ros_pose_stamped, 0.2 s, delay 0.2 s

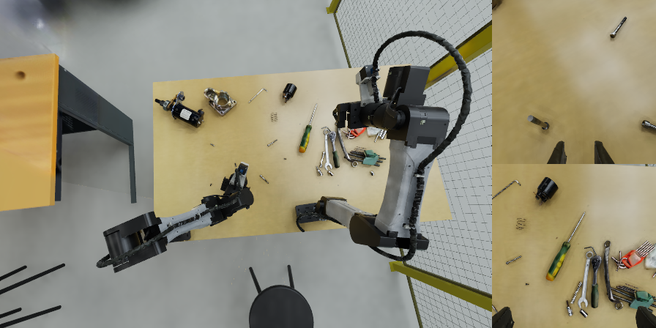R 282 -356 323, 48 0 -87, 0 -100 0, 93. L 186 -18 56, 69 -37 -62, -51 -86 -4, 24. Camera 62 -18 915, 18 -3 -98, -14 -99 0
right_pose: {position: {x: 0.2821, y: -0.3556, z: 0.3233}, orientation: {x: 0.968, y: 0.000, z: 0.250, w: 0.002}}
right_gripper: {position: 0.0932}
left_pose: {position: {x: 0.1859, y: -0.0178, z: 0.0564}, orientation: {x: 0.866, y: -0.246, z: 0.425, w: 0.095}}
left_gripper: {position: 0.0237}

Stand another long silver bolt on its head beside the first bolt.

right_pose: {position: {x: 0.2821, y: -0.3555, z: 0.3234}, orientation: {x: 0.968, y: 0.000, z: 0.250, w: 0.002}}
left_pose: {position: {x: 0.1580, y: -0.0349, z: 0.0494}, orientation: {x: 0.804, y: -0.537, z: 0.225, w: 0.125}}
left_gripper: {position: 0.0236}
